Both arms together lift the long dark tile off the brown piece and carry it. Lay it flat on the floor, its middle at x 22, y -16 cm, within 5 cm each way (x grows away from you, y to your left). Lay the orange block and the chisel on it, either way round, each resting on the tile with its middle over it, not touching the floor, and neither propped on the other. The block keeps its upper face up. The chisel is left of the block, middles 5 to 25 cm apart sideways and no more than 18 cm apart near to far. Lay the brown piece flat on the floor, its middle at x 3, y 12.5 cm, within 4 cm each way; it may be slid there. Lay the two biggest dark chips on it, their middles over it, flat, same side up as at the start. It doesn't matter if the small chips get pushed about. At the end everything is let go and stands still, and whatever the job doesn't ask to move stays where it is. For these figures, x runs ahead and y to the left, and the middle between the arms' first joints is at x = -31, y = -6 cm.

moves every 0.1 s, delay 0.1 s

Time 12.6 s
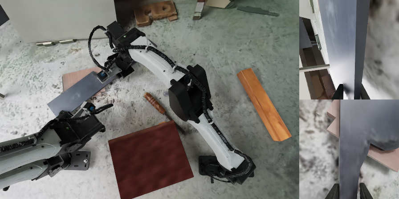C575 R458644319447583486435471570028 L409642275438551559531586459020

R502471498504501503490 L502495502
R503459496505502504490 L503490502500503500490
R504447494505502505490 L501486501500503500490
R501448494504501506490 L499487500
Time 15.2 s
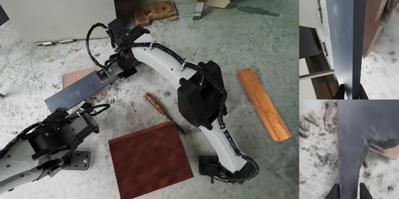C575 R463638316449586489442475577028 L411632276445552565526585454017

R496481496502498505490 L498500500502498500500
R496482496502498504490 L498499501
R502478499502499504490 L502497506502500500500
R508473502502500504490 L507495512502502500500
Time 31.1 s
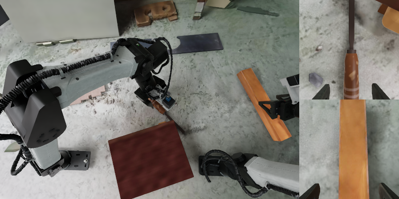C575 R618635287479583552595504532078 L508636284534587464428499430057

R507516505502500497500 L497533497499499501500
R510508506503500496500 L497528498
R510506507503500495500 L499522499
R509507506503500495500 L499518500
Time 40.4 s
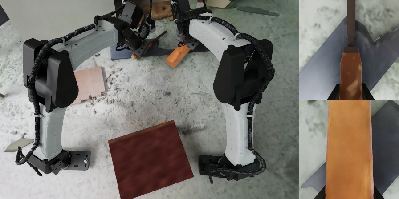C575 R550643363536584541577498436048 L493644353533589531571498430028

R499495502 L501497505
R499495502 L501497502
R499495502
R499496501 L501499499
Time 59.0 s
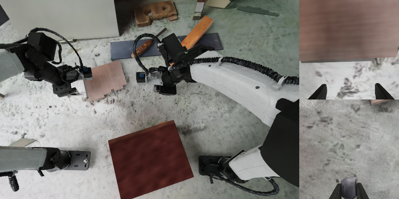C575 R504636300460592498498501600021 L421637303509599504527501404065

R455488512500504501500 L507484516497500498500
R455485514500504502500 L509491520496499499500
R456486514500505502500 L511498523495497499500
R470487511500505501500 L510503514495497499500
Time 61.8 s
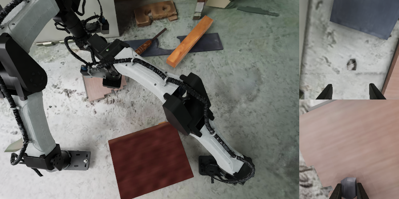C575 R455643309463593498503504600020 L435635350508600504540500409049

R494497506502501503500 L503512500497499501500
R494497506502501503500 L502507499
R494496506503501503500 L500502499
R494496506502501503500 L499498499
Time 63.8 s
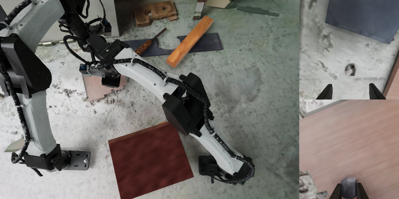C575 R454643311461592501504501600020 L436639349507600501541498409049

L499530504502502500500
R500501499500500500517 L500526509504502500500
R501502499499500500517 L500521512505502499500
R501501499499500500511 L500514513506502499500
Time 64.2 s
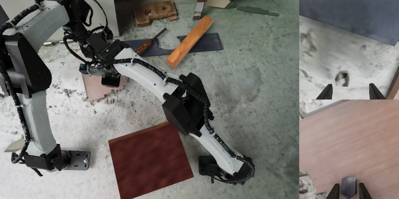C575 R454643311460592501504501600036 L435646347507600498541495409049

L500512510504502499500
R500492500 L500510508503502500500
R500484500 L500507508503502500500
R502470499 L500507508503502500500
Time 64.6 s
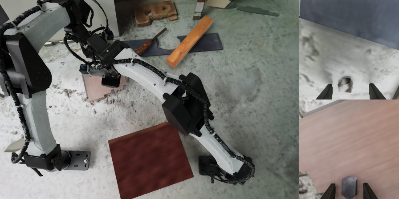C575 R454643311460592501504501600037 L435647348507600499541496409049

R504459498 L500507508503502500500
R516460494498501499500 L499507506
R527465491497502498500 L499507503
R541472487497504497510 L499505501500501500495
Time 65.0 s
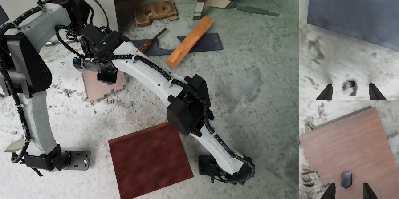C575 R453634311459591502504499600037 L436648350507600502540499408049

R546465488499505500510 L499504499499500500495
R543459496502506503506 L499503498499500500493
R538456505505507506508 L500503498499500500493
R537461507506507507508 L500503497498500499493
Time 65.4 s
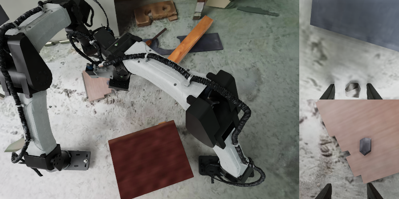C575 R469630304465594498508505600050 L435648350507600503539500408040

R540467502505507505500 L500503497498499499493
R530472503504505505500 L500503497498499500493
R529471503504505505508 L500503497498499500493
R533471502504505505508 L500503497498499500493
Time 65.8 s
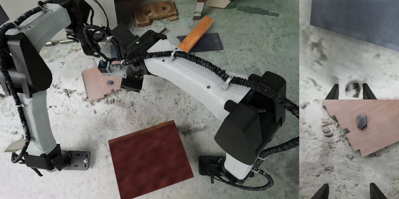C575 R479626302464593501513504599056 L435648350507600503539500408031

R540472498503506504500 L500503497498499499493
R532472501504505504500 L500503497498499500493
R526472502505504505508 L500503497498499500493
R522476501504503504508 L500503497498499500493
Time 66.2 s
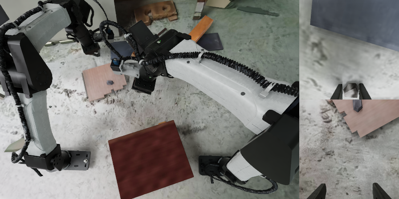C575 R491621300463593504519503598065 L435648350507600503539500408021

R523480499503503503500 L500503497498499499493
R521480501503503503500 L500503497498500500495
R519481500503503503500 L500503497498500500495
R513482501503502503500 L500503497498500500506
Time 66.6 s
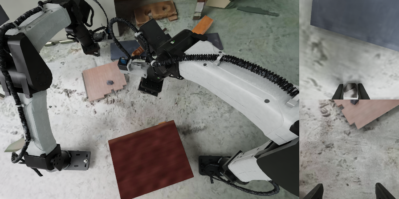C575 R496620299463593505522503597069 L435648351507600503539500408020

R511483501503501503500 L500503497
R510483502503500503500 L500503497
R513483501502500503500 L500503497
R513482501502500503500 L500502497
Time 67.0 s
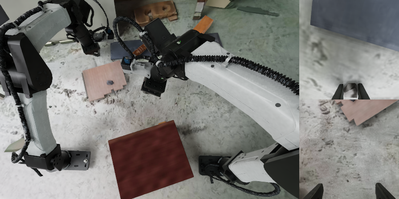C575 R498619299463593506524503597069 L435648351507600503539500408020

R514482499502499502500 L500503497
R512484497502498502500 L500503497
R510486496 L500503497
R509487495 L500503497
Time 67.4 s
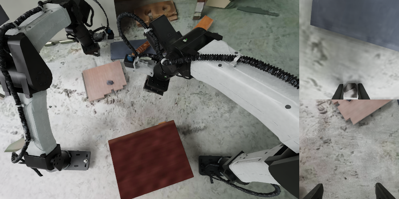C575 R500617300462592508524502597069 L435648351507600503539500408020

R507487496 L500503497
R507488496 L500503497
R508488496 L500503497
R507489496 L500502497
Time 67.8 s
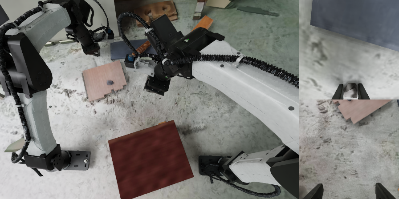C575 R501616300462592509524500597069 L435648351507600503539500408020

R504493496 L500503497
R501499496 L500503497
R499502497 L500503497
R499502499 L500502497
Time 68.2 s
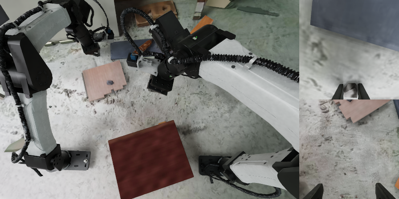C575 R502613299461592509523500597069 L435648351507600503539500408020

L500503497
L500503497
L500503497
L500503497
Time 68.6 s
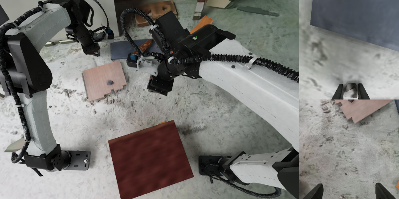C575 R502613299461592508523501597069 L435648351507600503539500408020

L500503497
L500502497
L500503497
L500503497
L500502497
L500503497
L500503497
L500503497
L500503497
L500496497
L500488497
L500474496
L500460496
L502449489
L504442483
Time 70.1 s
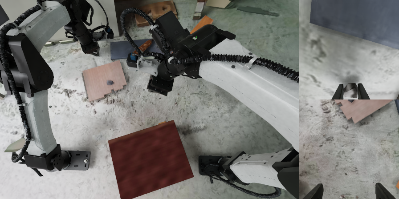C575 R502613299461592508523501597069 L435646350507600500539498408020

L506446468
L509441461503500499500
L510442464505500499500
L514452466507500498500
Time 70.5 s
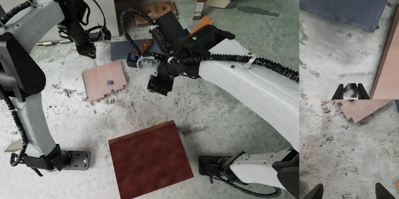C575 R502614299461592508523501597069 L435637339506600495539493408020

L516465465507500498500
L514474469507500498500
L515481476510500498500
L516488479512500497500
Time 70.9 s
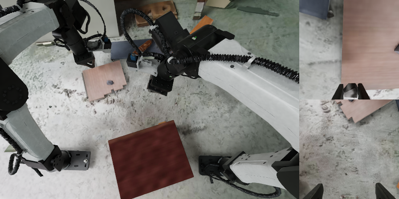C575 R502614299461592508523501597069 L437635325505599491538490408020

L514488484512499497500
L513493494512499497500
L512498503513499497500
L510499506512499497500
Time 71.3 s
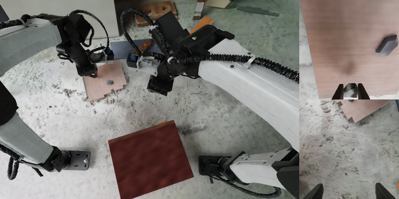C575 R502614299461592508523501597069 L439640317505600491537490408020

L509497509511499497500
L509491515512499497500
L508493514511499497500
L509493514510500497500
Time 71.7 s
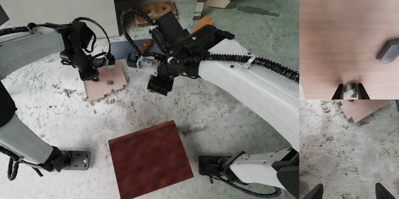C575 R502614299461592508523501597069 L439644315505600492538491408020

L509493514510500497500
L508493514509500497500
L508493514509500498500
L509495514509500498500
L509498514509500497500
L508498514509500497500
L508498514509500498500
L509498514509500498518
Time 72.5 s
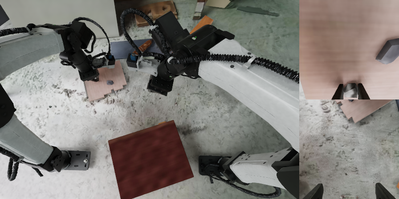C575 R502614299461592508523501597069 L439644315505600493538492408020

L508498514509500498518
L508498516510500498511
L506499520511500498500
L506499520511500498500
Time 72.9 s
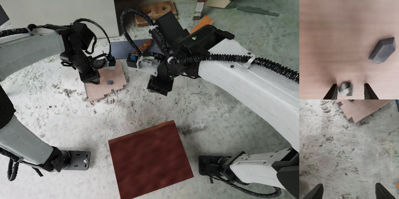C575 R502614299461592508523501597069 L440644313505599491538490408036

L506499521511500498500
L506499520511500498500
L506499520511500498500
L506493520511500498500
L506486520511500498500
L505475519511500498500
L504463517511500498500
L497454511511498498509
L491445504511496498509
L481443490510493499516
L476446482508492499512
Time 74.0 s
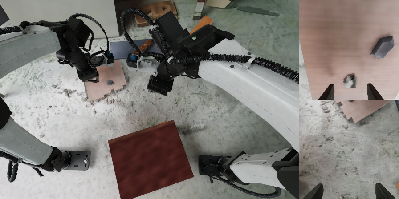C575 R502614299461592508523501597069 L439638315506600496539494408047

L477457477505493500506
L480467476502494500509
L484473478501495500509
L486474480502496500505
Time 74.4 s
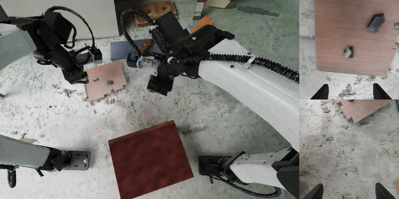C575 R502614299461592508523501597069 L432630310507600500545497411062

L489473483503496500500
L492474486504497500500
L493476488504498500505
L493478488504498500505
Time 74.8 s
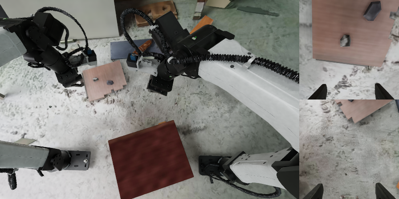C575 R502614299461592508523501597069 L429627307507600499548496412066

L492478488503497500500
L492477488504498500500
L493477489504498500500
L496479490504499500500
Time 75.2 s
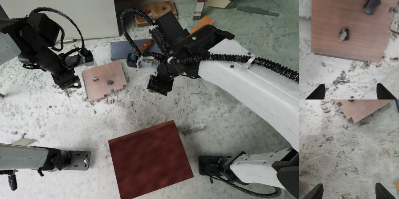C575 R502614299461592508523501597069 L427626305507600499551496414069

L497481492504499500500
L498483493504500500500
L499483493504500500500
L499482494504500500500
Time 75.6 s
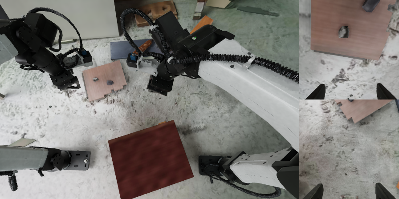C575 R502614299461592508523501597069 L426625304507600499551495414069

L499482495504500500500
L499483496504500500500
L499489497
L499494499
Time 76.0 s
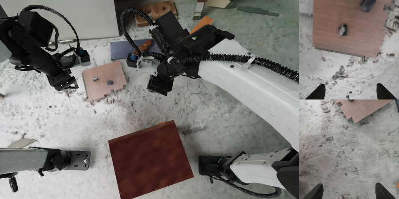C575 R502614299461592508523501597069 L426622303507600502551498414069

hold
hold
hold
hold
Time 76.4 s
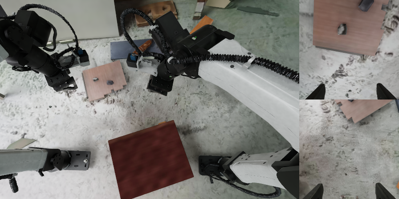C575 R502614299461592508523501597069 L426621302507600502551498414069

hold
hold
hold
hold
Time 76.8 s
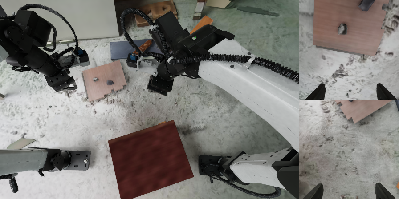C575 R502614299461592508523501597069 L426621303507600502551498414069

hold
hold
hold
hold
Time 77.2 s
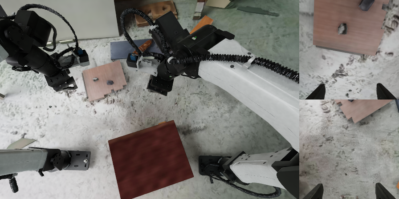C575 R502614299461592508523501597069 L426621303507600502551498414069

hold
hold
hold
hold
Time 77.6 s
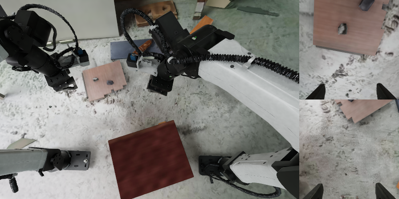C575 R502614299461592508523501597069 L426621303507600502551498414069

done
